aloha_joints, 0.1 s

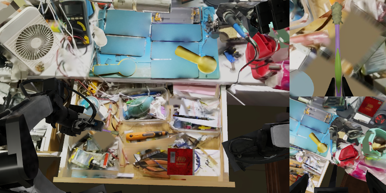R joints -14 77 98 -85 -7 -11, 273 -355 299, 47 1 -88, 0 -100 -2, 92. L joints -9 113 56 -42 17 116, 266 220 -48, -18 -27 -95, -84 54 0, 10. Camera -1 2 863, 31 -1 -95, -32 -94 -9
[-0.155, 1.975, 0.982, -0.727, 0.299, 2.017, 0.11, -0.244, 1.349, 1.714, -1.476, -0.117, -0.197, 1.00]

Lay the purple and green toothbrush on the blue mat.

[-0.162, 1.962, 0.995, -0.735, 0.292, 2.008, 0.00, -0.244, 1.349, 1.714, -1.476, -0.117, -0.197, 1.00]
